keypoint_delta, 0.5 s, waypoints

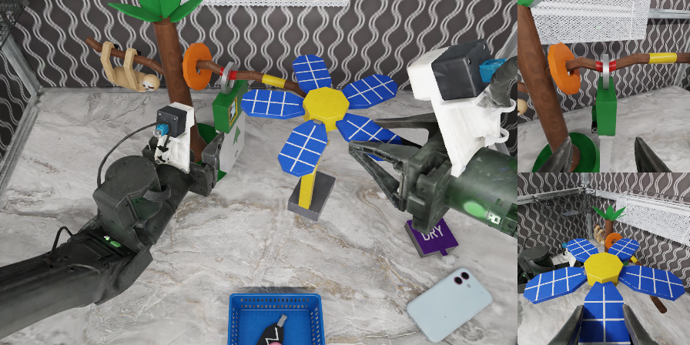R 114 297 247, -68 28 68, 71 0 70, 36. L -85 477 406, 36 5 93, 93 1 -37, 56. Camera 714, 1 82 57, 100 -1 0

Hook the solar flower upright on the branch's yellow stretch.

R461527600515493517463493468 L500500500504500498496500502
